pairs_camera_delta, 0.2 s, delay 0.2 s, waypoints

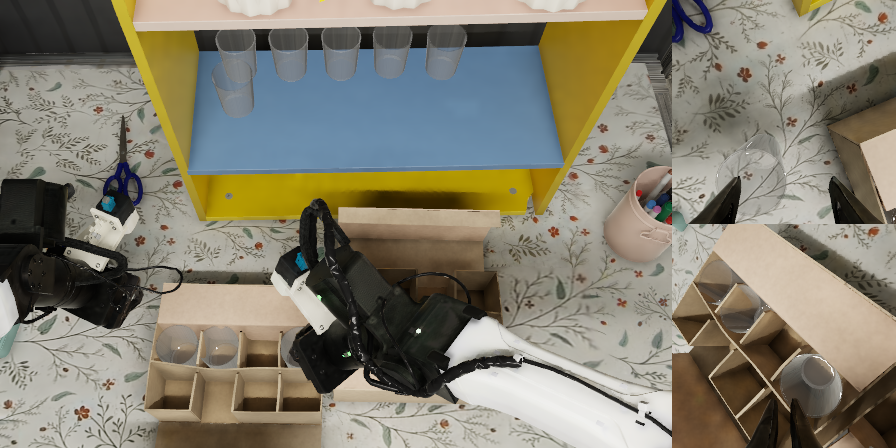R -41 151 782, -57 24 78, 67 -40 62, 10. L -287 82 844, 16 15 98, 91 37 -21, 63. Camera 869, 0 -46 -89

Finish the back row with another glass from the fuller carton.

R: position x=-12 y=+6 z=+21 rotation rx=-0.4 ry=-0.5 rz=-0.9 grip=-1 | L: position x=-16 y=-21 z=-12 rotation rx=+1.6 ry=-0.5 rz=-0.3 grip=+10
